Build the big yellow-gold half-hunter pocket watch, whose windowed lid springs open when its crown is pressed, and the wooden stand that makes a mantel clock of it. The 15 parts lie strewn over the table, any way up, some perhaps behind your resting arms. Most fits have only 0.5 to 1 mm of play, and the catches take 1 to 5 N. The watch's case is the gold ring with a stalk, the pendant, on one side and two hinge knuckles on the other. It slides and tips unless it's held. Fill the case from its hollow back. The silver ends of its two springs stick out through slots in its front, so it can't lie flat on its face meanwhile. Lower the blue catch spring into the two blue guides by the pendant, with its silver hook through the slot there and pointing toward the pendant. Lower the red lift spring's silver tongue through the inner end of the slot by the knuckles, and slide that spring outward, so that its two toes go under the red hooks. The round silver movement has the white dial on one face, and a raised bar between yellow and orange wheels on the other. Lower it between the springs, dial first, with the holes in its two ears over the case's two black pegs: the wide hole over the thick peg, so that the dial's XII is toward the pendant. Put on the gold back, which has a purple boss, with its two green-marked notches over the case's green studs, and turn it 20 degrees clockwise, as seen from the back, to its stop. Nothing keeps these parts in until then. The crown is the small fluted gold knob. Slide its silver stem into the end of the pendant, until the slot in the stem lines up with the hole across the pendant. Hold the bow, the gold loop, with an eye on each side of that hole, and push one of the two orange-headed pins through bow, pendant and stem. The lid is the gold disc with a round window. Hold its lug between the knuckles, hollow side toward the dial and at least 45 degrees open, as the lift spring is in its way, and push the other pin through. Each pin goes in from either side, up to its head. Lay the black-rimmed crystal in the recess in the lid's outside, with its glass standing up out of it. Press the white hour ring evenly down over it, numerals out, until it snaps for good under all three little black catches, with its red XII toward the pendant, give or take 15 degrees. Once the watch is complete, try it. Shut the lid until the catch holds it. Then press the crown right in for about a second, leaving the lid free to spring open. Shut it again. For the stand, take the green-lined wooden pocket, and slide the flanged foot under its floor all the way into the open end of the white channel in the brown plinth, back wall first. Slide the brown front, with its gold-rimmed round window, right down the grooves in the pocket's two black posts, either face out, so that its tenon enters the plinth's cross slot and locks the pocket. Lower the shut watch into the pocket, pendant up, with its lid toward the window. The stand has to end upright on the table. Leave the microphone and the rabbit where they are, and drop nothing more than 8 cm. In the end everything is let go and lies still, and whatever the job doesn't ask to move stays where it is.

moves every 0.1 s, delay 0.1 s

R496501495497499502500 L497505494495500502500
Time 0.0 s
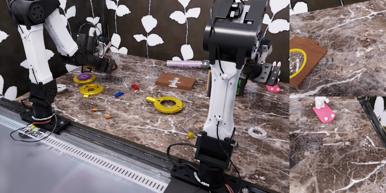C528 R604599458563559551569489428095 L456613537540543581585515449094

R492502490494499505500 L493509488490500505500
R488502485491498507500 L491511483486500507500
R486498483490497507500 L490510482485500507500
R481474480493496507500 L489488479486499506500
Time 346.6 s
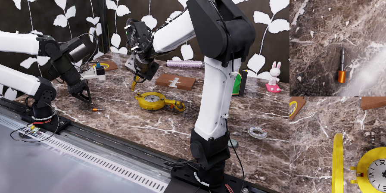C528 R495596471491563577585545473011 L446621464542590511526500403024

hold
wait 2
L506501501501502498500
L512501503502504496500
L512507503502504497500
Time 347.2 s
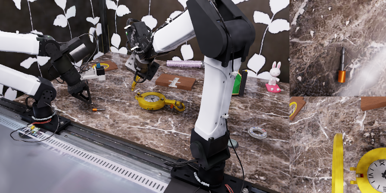C528 R495596471491563578585545473011 L446622464541590511526500403024

L510510502501504498500
L509511501500503498500
L509509500501502497500
L510507501501502496500
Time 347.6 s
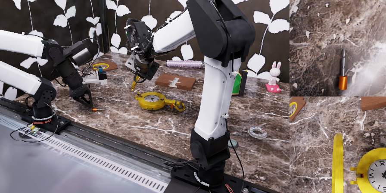C528 R495596471491562578585545473011 L447626464539591510523501403024

L511505501501501496500
L510502501501501496500
L508503500500501497500
L506504500
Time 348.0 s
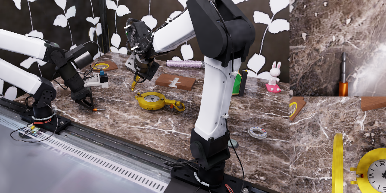C528 R495596471491562578585545473011 L448628465540591510523501403024

L505506499
L504506499499500499500
L505503499
L506500500
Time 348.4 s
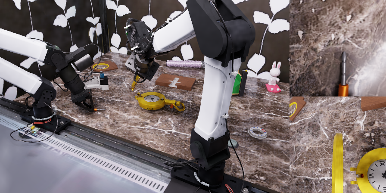C528 R495596471491562578585545473011 L448631464539592509523500403024

L506498500501500497500
L506498500501501497500
L505498499500500497500
L505498500
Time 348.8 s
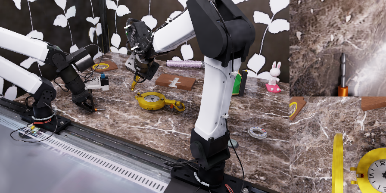C528 R495596471491562578585545473011 L448631464539592509522500403024

L504498499
L503498499
L502499499
hold
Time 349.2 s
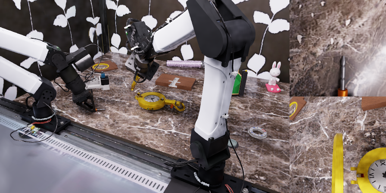C528 R495596471491562578585546473011 L449631464540591510523500403024

hold
L500500499500501500476
L500500499500501500476
L500500499500501500491
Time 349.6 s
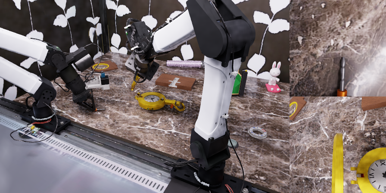C528 R495596471491562578585546473011 L449631464541591510523500403009

L500500499500501500491
L500500500500500500491
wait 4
L498499499
L495497497
L494491497501501498491
L493486496502500497491
L499484499500496494491
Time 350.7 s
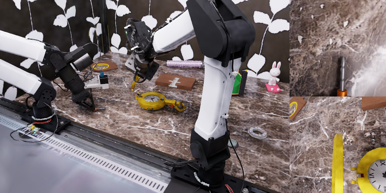C528 R495596471491562578585546473011 L449629464543590510522501403009

L506484502499493492491
L512483504497489490491
L518479507497487487491
L524480506495484485491
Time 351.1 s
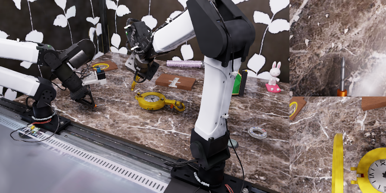C528 R495596471491562578585546473011 L450626464550586513528498404009

L528482505492481485491
L531484505490479484491
L530486506488477485491
L530487508488476484491
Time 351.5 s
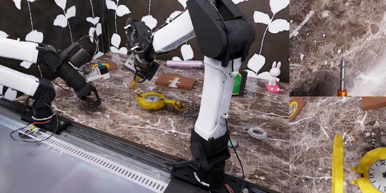C528 R495596471491562578585546473011 L457622463558580512539485409009

L530488507488475484491
L530489507488475484491
L530488508487474484491
L530487509487474483491
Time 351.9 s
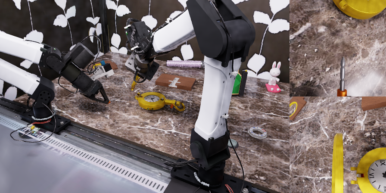C528 R495596471491562578585546473011 L464621461565575513553468421009

L530486509488474482491
L530486508488474482491
L530485509488474482491
L529485510487474482491
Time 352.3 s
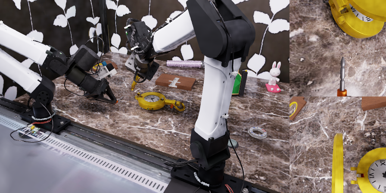C528 R495596471491562578585546473011 L471621460570570516562452439009

L529484510487473482491
L528485509487474482491
L528484509487474482491
R500499502503500502491 L528484509489477483491
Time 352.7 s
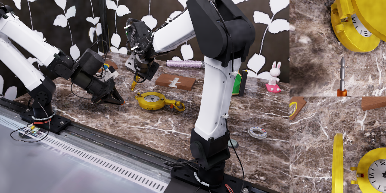C528 R495596471491563577585545473011 L478621460572566521568438460009

R499497504505500503491 L529485507491481484491
R501502502505500503491 L524488508495486487491
R503508498504500502491 L519490510498490490491
R506513495 L514491512500492492491
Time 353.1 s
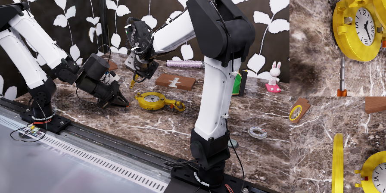C528 R494595472490560579584548475011 L483623459573563524568431476009

R506511495 L511494511502494494491
R505507497 L508497510502495496491
R506505497 L506500510502496497491
R506505497502500501491 L504502510502496498491
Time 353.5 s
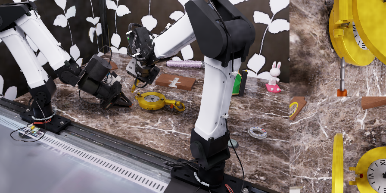C528 R495599470490560579584547475011 L485624459575561525566428478009

R507505496 L503503510502496499491
R505503497 L502502508502496499491
R504501497 L502499508502497499491
R503499498 L501497508502497498491
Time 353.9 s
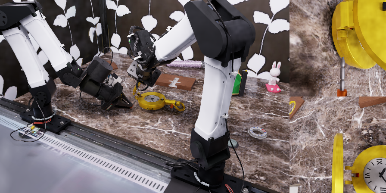C528 R496601470490561579585547475011 L485625460575561526566429478009

R503498498 L501497508502497499491
R503499498 L501498507502497499491
R504499497 L501498507502497499491
R503498498 L501498507502497499491
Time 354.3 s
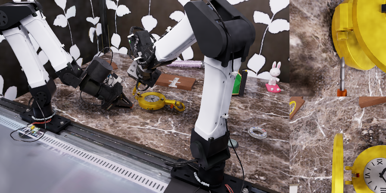C528 R496602470490560579585547475011 L486625460575561526566428478009

R502496499 L500498506502498499491
R500495501 L500499504
R500497500
hold
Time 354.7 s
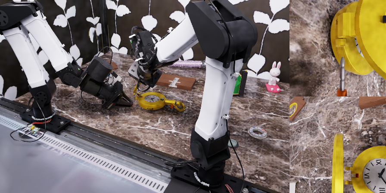C528 R497601470489559580584549476011 L486625462575560528566427479009

R501502499
hold
hold
hold
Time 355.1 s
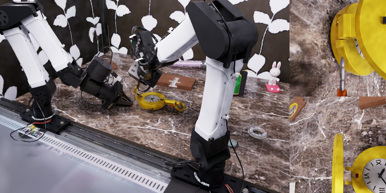C528 R497601470489559580584549476011 L486625462575560529566428478009

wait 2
R501502500499500499491 L500500502499498501491
R501503500 L501500504498496501491
R502505500498501498491 L501500504498497501491
R503506501 L501500503498497501491
R502506500 L503498502498498500491
R502506500 L503498500
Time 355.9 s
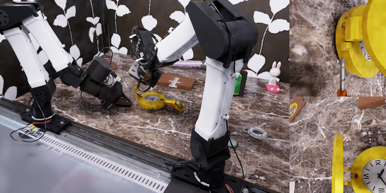C528 R497601470489559580584548476011 L485626463574561530567429480009

R501506500 L504497500
R501505500 L504497500
R501506500 L504497500
R501505500 L502498500
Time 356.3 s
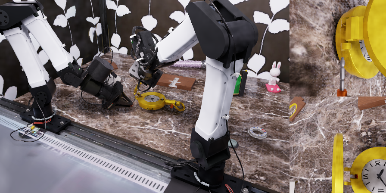C528 R498601470489559580584548476011 L486625463573561530567428481009

R501505500
R501504501
R501502501
hold
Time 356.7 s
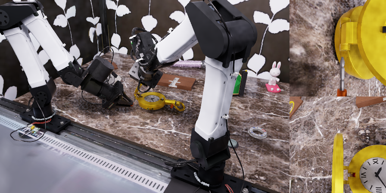C528 R498602469490560579585547475011 L486625463573561530567428482009

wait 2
R501500502
R501500502
R501499501
R502499501
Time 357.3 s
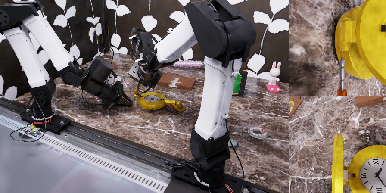C528 R498603470490560579585547475011 L486625463573561530567428482009

R501498501
R500497501
R498497501
R498497501
R498497501
R499497501
R499497501
R498497501
R498497501
R499497501
R499497501
R499497501
R499497501
R499497501
R499497501
R499497501
R499498501
R499498500
R499498500
hold
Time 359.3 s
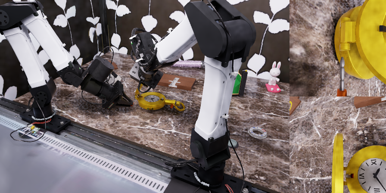C528 R498603470491561579585546474011 L486625463573561530567428482009

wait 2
R500500500 L501499502
R500501500 L502499503
R501502500500500499491 L502499503
R501504500 L502499501
R502506500498500498491 L502500500
R503508500
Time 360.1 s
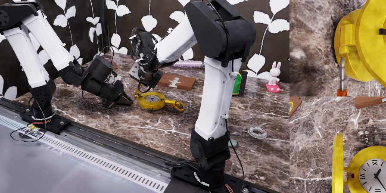C528 R498603470491560579585547475011 L486625464573561531567428482009

R503508500
R503508499
R503508499
R503508499
R503508499
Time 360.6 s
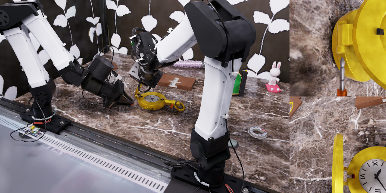C528 R498603470491560579585547475011 L486624464574560530567428482009

R503508499
R503508499
R502508499
R502508499
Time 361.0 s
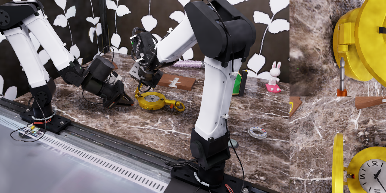C528 R498603470491560579585546475011 L486625464573561530567428482009

R501507499
R501505499
R501503498
R501502498
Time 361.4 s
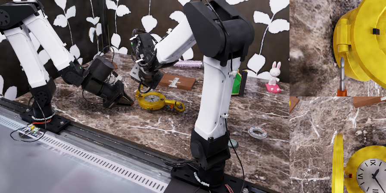C528 R499604470491561579585545474011 L486625464573561530567428482009

R501502498
R501502499
R501502499
R501502499
R501502499
R500502499
R501502499
R501502499
R500502499
R500502499
R500502499
R501501499
R499499498 L499500500500501500491
R497497498501500500491
R496495499
R496492500502500502491 L499500498
R496492500 L499500498
R496492500 L499500498
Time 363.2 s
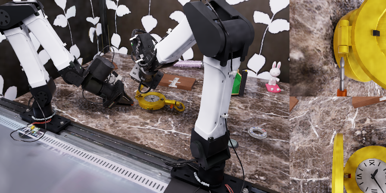C528 R499604470492561579585545474011 L486625464573561530567428481009

R496492500
R497493500
R497493500
R497493500
R497493500 L498501500
R497493500 L498502500
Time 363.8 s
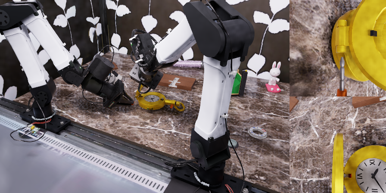C528 R499604470492561579585545474011 L486624464574561530567428481009

R498494500 L498502500
R499496501 L498503499
R499498501 L499502500
hold
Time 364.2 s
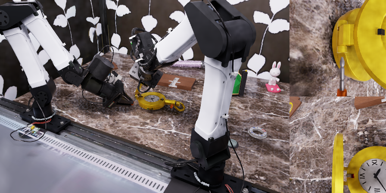C528 R498603470491560579585546474011 L486625464574561529567428481009

hold
hold
hold
R499499501
R499499501
R499499501
R499499501
R499499501
R499499501
R499499501
R499499501
R499499501
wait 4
